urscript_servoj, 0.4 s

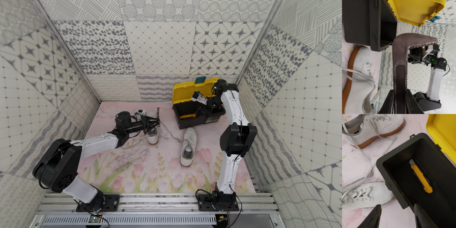R joints -3 124 130 -84 -35 -70, 458 -238 218, 19 56 -80, 94 -35 -2, 50. L joints -25 97 51 35 42 -86, 373 15 219, 39 -91 -14, 12 -9 99, 18. Camera -43 -61 800, 63 -1 -78, 0 -100 1
servoj([-0.0600, 2.1703, 2.2609, -1.4611, -0.6092, -1.2191]) # right
rq_move(115) # right
servoj([-0.4303, 1.6846, 0.8844, 0.6084, 0.7271, -1.4953]) # left
rq_move(205) # left

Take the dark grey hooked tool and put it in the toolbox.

servoj([-0.0372, 2.0928, 2.1265, -1.4588, -0.8272, -0.9133]) # right
rq_move(107) # right
servoj([-0.4434, 1.6831, 0.8496, 0.8084, 0.7646, -1.5518]) # left
rq_move(255) # left
